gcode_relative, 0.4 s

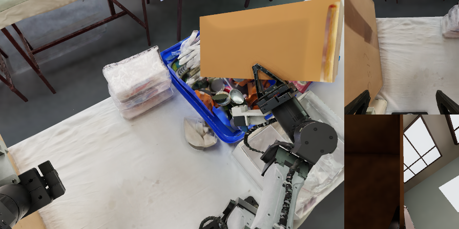R 245 -322 348, 97 2 22, -16 75 64, 5. L 273 197 302, 47 -2 -88, -1 -100 2, 93. Camera 60 7 795, 38 -22 -90, -51 -86 0

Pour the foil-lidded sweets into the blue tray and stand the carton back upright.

T1 G91 G1 X-0.7 Y3.4 Z-10.1 A0.4 B0.3 C0.0 S0.0
